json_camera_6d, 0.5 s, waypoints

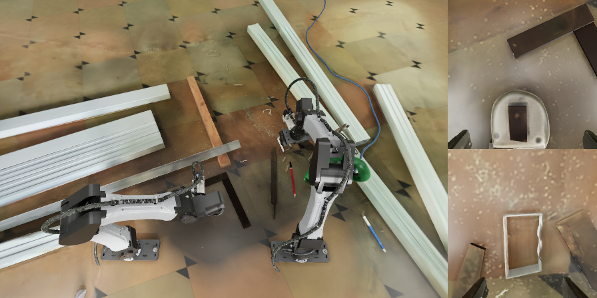R 284 -34 1055, -7 29 96, 97 -21 13, 67. L -86 195 896, 5 4 100, 100 3 -5, 93. Camera 932, 0 -53 -85
{"right": {"position": [0.284, -0.034, 1.055], "rotation": [-0.236, -0.935, 0.266, 0.969, -0.208, 0.131], "gripper": 0.067}, "left": {"position": [-0.086, 0.195, 0.896], "rotation": [0.037, -0.998, 0.041, 0.998, 0.034, -0.053], "gripper": 0.093}}

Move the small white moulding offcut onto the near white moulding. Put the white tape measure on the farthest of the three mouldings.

{"right": {"position": [0.284, -0.032, 1.072], "rotation": [-0.236, -0.941, 0.243, 0.970, -0.212, 0.120], "gripper": 0.066}, "left": {"position": [-0.078, 0.201, 0.914], "rotation": [0.009, -1.000, 0.020, 0.997, 0.007, -0.075], "gripper": 0.093}}
